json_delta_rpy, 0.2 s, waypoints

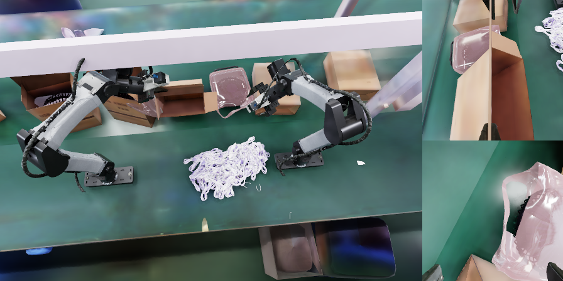R 235 -237 106, 10 52 -85, 82 44 37, 93. L 227 122 285, 20 -76 -62, -95 -1 -30, 2. Camera -306 -7 1048, 39 -3 -92, -9 -100 -1

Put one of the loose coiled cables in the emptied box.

{"right": {"position": {"x": -57.9, "y": -16.8, "z": -9.9}, "rotation": {"roll": -1.1, "pitch": 17.8, "yaw": 3.5}, "grip": 1.00}, "left": {"position": {"x": -0.1, "y": 0.0, "z": -0.1}, "grip": 0.00}}
